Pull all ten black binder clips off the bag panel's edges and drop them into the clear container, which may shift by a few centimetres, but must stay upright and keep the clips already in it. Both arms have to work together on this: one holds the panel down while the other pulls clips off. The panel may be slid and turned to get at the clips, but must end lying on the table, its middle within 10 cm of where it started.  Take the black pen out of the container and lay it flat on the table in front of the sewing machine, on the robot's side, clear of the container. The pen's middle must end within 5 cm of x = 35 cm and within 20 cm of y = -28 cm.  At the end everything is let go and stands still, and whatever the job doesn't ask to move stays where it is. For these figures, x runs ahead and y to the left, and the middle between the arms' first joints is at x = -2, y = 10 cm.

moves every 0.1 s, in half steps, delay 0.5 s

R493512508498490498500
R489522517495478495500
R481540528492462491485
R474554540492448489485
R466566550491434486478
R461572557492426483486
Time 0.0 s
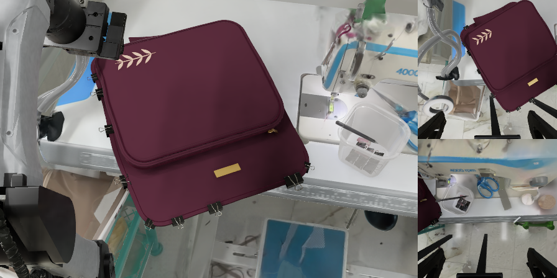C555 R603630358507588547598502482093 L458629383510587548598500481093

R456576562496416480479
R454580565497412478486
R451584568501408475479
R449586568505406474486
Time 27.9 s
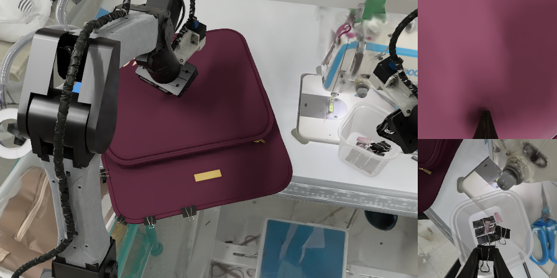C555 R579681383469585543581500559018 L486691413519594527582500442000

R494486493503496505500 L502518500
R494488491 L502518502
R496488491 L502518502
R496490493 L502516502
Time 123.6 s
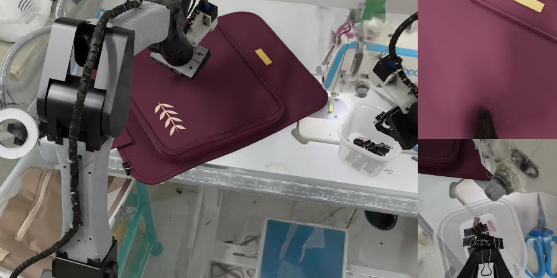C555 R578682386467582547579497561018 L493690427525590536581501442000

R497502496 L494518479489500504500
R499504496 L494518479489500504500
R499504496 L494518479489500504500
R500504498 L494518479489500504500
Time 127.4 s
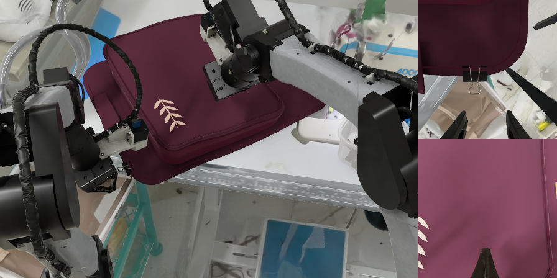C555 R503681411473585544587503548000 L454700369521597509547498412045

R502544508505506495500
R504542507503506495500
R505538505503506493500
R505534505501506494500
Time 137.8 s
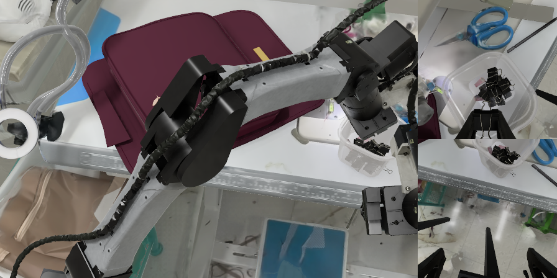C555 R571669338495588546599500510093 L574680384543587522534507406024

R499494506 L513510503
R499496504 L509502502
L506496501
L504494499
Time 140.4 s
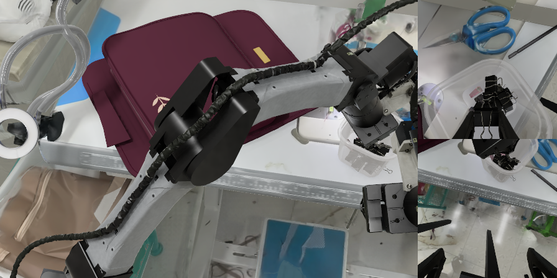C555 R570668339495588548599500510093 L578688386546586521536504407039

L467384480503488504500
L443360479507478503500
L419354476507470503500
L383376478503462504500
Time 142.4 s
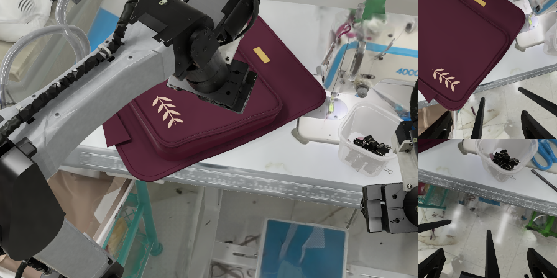C555 R570668339495588548599500510093 L500651379517589542592500462084

L488512484495500503500
L489512486
L489512486
L489510488
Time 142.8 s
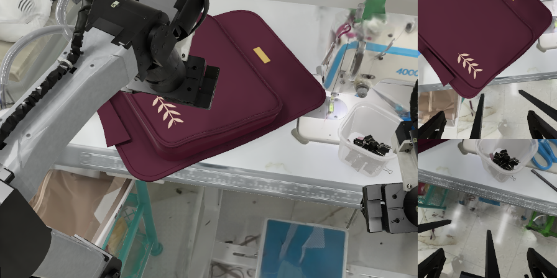C555 R570668339495588548599500510093 L489651378513590542596499473093

L492504491
L495500495
hold
hold
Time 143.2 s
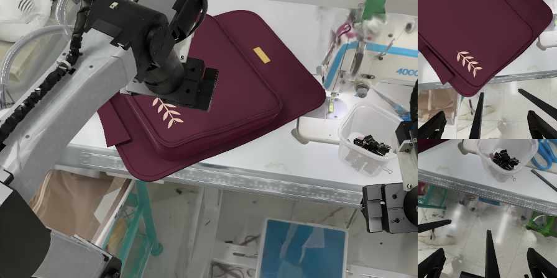C555 R570668339495588548599500510093 L488652377512591540596499473093

hold
hold
hold
hold
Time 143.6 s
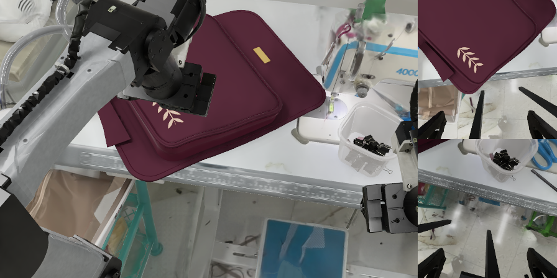C555 R570668339495588548599500510093 L488652376512591539596499473093

hold
hold
hold
hold
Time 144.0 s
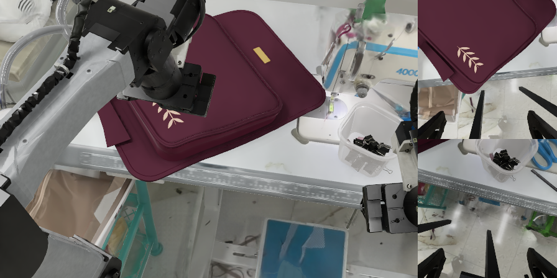C555 R570668339495588548599500510093 L488652376512591539596499473093

hold
hold
hold
hold
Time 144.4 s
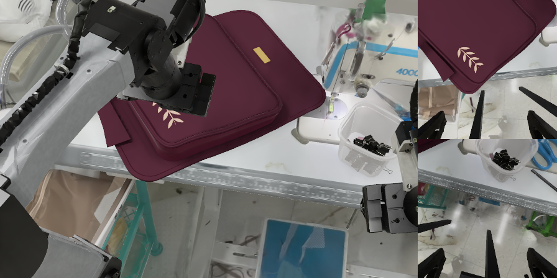C555 R570668339495588548599500510093 L487652376512591539596499473093

done
